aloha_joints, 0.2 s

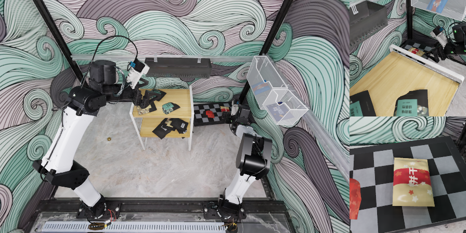R joints -16 106 67 7 -10 -6, 507 -418 138, 85 -6 -52, -7 -100 0, 84. L joints -30 98 135 -58 24 12, 339 30 483, 54 -77 -35, -82 -57 -2, 89. Camera -133 -61 873, 65 0 -76, 0 -100 0
[-0.529, 1.718, 2.349, -1.015, 0.422, 0.203, 0.99, -0.285, 1.842, 1.164, 0.116, -0.172, -0.104, 0.94]

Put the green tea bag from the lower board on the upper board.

[-0.530, 1.766, 2.348, -1.076, 0.405, 0.212, 1.00, -0.285, 1.842, 1.164, 0.116, -0.172, -0.104, 0.94]
